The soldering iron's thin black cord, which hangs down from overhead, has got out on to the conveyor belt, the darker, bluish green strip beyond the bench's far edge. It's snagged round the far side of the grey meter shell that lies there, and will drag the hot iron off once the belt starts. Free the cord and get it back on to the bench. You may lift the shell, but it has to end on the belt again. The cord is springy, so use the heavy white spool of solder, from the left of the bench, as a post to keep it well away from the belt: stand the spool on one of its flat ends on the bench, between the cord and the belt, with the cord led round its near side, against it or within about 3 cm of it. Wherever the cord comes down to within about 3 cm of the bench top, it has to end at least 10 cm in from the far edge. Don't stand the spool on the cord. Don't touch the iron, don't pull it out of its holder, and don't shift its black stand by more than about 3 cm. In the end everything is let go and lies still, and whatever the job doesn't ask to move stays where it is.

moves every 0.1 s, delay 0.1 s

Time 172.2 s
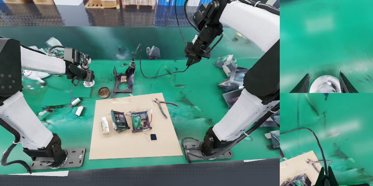C553 R561595363495599516596509474005 L425636379505580559599505486049

L500503500
L500503500
L500503500
L500503500
L500502500
L500502500500500500540
L500502500500500500540
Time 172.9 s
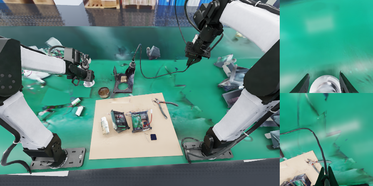C553 R561595363495599516596509474005 L424636379504580560599505486057

L500502499499500500535
L501501498499501499505
L502501498
L503501498
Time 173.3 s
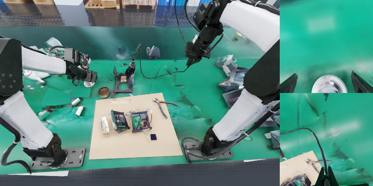C553 R561595363495599516596509474005 L423636380502580560599507488091

L503501498
L503501498
L502501499
L502501499
L501498497506501498500
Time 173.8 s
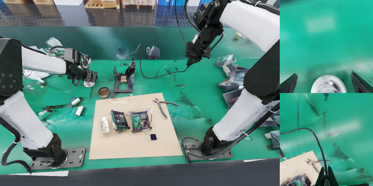C553 R561595363495599516596509474005 L424636380503580560599506487091

L500495495512501497500
L499494490515500496500
L498493487515500495500
L497489488517500495500
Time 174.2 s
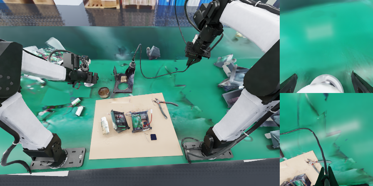C553 R561595363495599516596509474005 L426636379507571570599504485091

L496483490519499495500
L494479492520498495500
L494479492519498495500
L493481491519498495500
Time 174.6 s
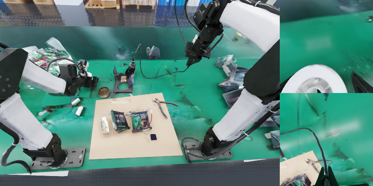C553 R561595363495599516596509474005 L426633376512551585599503485091

L493485491518499494500
L494495492509499496500
L494505492501499497500
L495499496
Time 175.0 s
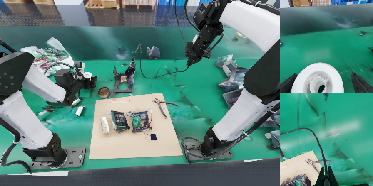C553 R561595363495599516596509474005 L426630375514538591599500484091

L494496498
L493497499
L493497499501497500500
L494497499
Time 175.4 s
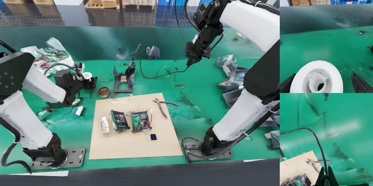C553 R561595363495599516596509474005 L426630374514538592599500485091

L496497499
L496496500
L497495501
L498495501
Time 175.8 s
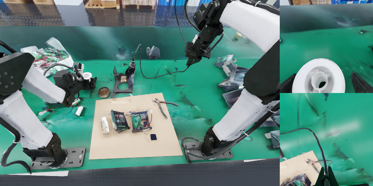C553 R561595363495599516596509474005 L425631374514538591599499485091

L499495501
L499495501
L499496501
L500497501
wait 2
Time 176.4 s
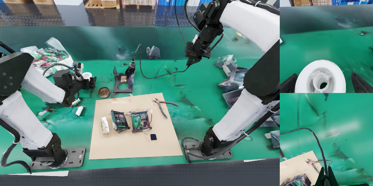C553 R561595363495599516596509474005 L425630374513537592599500486091

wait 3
L498497502
L496493504
L496494504
L498493506
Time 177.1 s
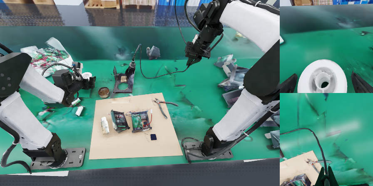C553 R561595363495599516596509474005 L424629374512538592599500487091

L500495506
L500495506
L500495506
L500495506
L501495505
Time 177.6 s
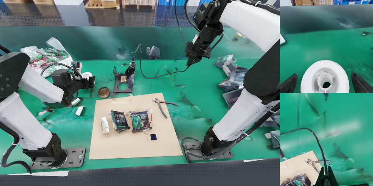C553 R561595363495599516596509474005 L423628375512538592599500488091

L501497503
L502499501
hold
hold
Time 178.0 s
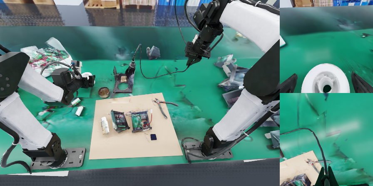C553 R561595363495599516596509474005 L424628375512537592599500487091

hold
hold
L500500500500500500460
L500500500500500500460
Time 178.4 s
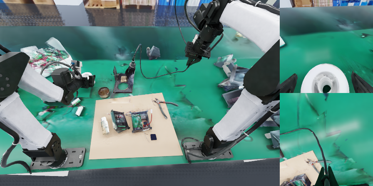C553 R561595363495599516596509474005 L424628375513537592599499487070

L500500500500500500460
L499500500500500500460
L499500500500500500460
L499500500500500500460
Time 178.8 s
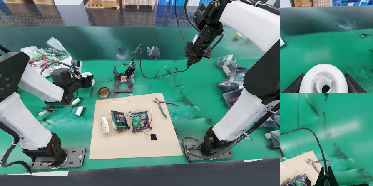C553 R561595363495599516596509474005 L424628375513537592599499486065

hold
hold
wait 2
L504479494500503500490
L508457487500505501490
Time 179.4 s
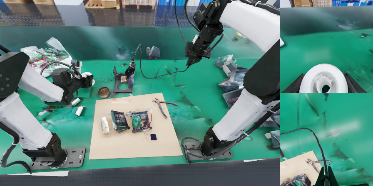C553 R561595363495599516596509474005 L424628375513539591599499486065

L524446478503510500490
L538440477509514500490
L546460476507516500490
L550483474503516500490
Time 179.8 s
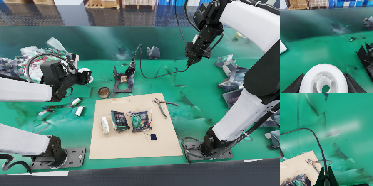C553 R561595363495599516596509474005 L429612369520538590598499479065

L547497473500514500490
L533504479499510500490
L531500480500509500490
L534498478501509500490
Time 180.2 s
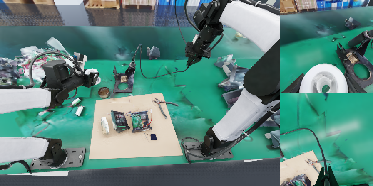C553 R561595363495599516596509474005 L442609362532537587594499466065

L541497473501511500490
L528498480501507500490
L527500483500506500490
L531502483499506500490
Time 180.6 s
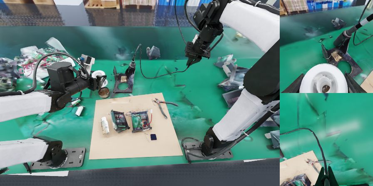C553 R561595363495599516596509474005 L453607356542536583589500455065

L539501479499509500490
L528499485500506499490
L528497488501503498490
L532497490501501498490
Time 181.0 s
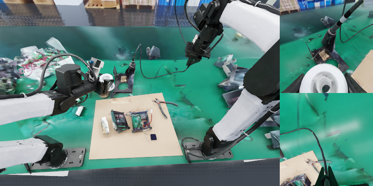C553 R561595363495599516596509474005 L464608350550538578584501446065

L541497489500502498490
L528496495
L529493501501498498490
L535490503503498497490
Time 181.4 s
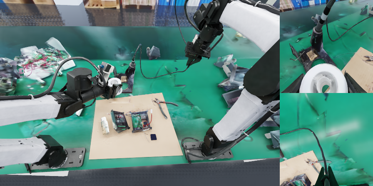C553 R561595363495599516596509474005 L475609346553540575581501442065

L545491502502500497490
L531492502502498497490
L531491504502498497490
L536490504503498497490
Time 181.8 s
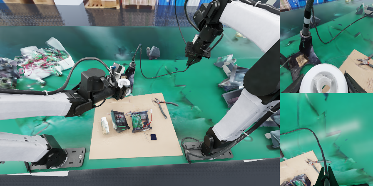C553 R561595363495599516596509474005 L485610345555541573579502439065

L546490502502499496490
L534491501502499496490
L533492504502498496490
L537492507502498496490
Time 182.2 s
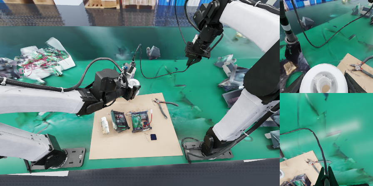C553 R561595363495599516596509474005 L497610345557541572578502437065

L546492507502500496490
L535492504502500496490
L532493510502495496490
L535494517502491496490
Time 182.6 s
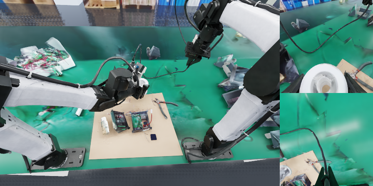C553 R561595363495599516596509474005 L508610346558540571577502436065

L539495521502489497490
L529496515501490497490
L522497514501490497490
L519497515501491497490
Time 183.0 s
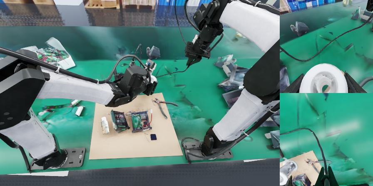C553 R561595363495599516596509474005 L518609352553539575581503442065

L519497514501492497490
L517498511501493498490
L516498508501494498490
L515498506501494497490
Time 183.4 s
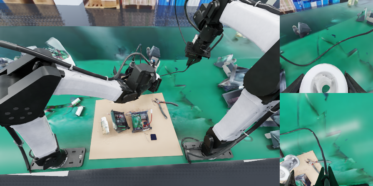C553 R561595363495599516596509474005 L522610357549539578584503446065

L513498505501495497490
L513499504501495498490
L513499504501495498490
L513499503501496498490
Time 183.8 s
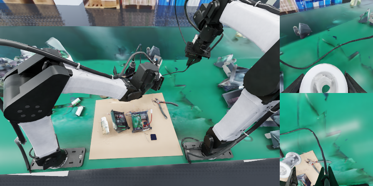C553 R561595363495599516596509474005 L524610359546539580586503449065

L511499501501497498490
L509498500501497498490
L508498499501497497490
L507498498501498497490
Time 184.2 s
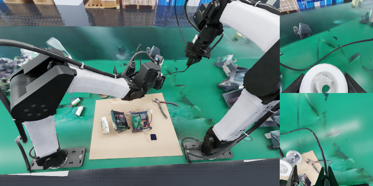C553 R561595363495599516596509474005 L525610360545539580587503450065

L507499498501498498490
L508499498501498498490
L507499498501498498490
L503498499
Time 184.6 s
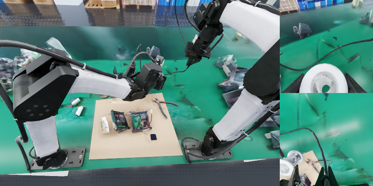C553 R561595363495599516596509474005 L527610359545539581587503451065

L501497501
L500497502
hold
hold
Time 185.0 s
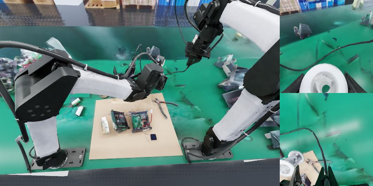C553 R561595363495599516596509474005 L527610360544538582588502452065

hold
hold
L503502515
L506503529500499500490
L507504538500498500490
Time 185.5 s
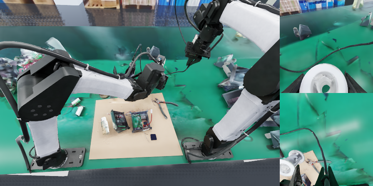C553 R561595363495599516596509474005 L530609362544536582588501452065

L503506544
L502507545499498502490
L504507543
L505506542499500503490
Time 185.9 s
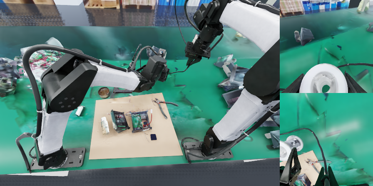C553 R561595363495599516596509474005 L532610377540536584590500457065

L506506542499500503490
L506505542
L504514539500500502490
L503524535
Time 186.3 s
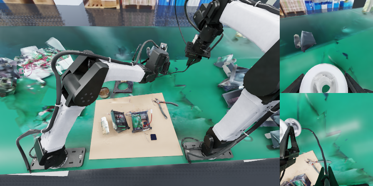C553 R561595363495599516596509474005 L535612390538536585591500460065

L501526525499501503490
L499531514498502504490
L498527507499502503490
L499517504500503502490
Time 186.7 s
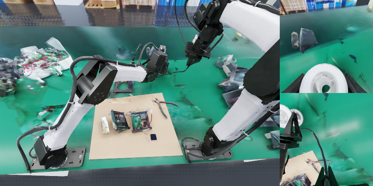C553 R561595363495599516596509474005 L536621397536537586592500461065

L497515501500502502490
L496515497499502502490
L495519495499502503490
L493523491498502504490
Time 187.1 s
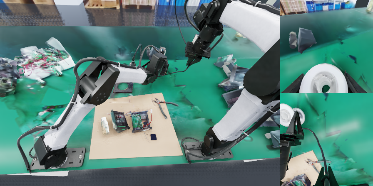C553 R561595363495599516596509474005 L537622397537533587592499461065

L492524489497502505490
L492522488497502505490
L494515488498502504490
L495510487498502504490
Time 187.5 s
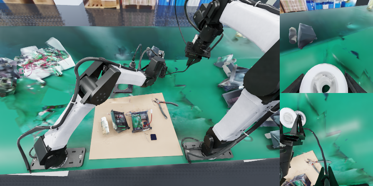C553 R561595363495599516596509474005 L535627396537535586592499461065

L496506487498502503490
L497503488499502503490
L497503489498502503490
L498504489498502504490
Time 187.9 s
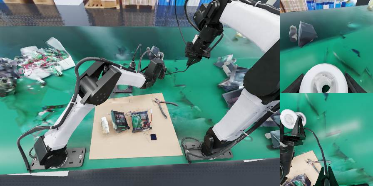C553 R561595363495599516596509474005 L534628395537534586592499461065

L498503489498502504490
L498504489498502504490
L498503491498502503490
L499503494498502503490
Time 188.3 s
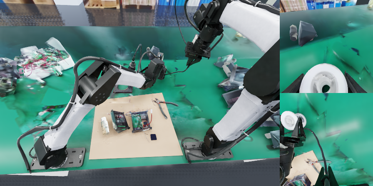C553 R561595363495599516596509474005 L534628393536536586592500461065

L500503496
L500502498
L500502499
hold
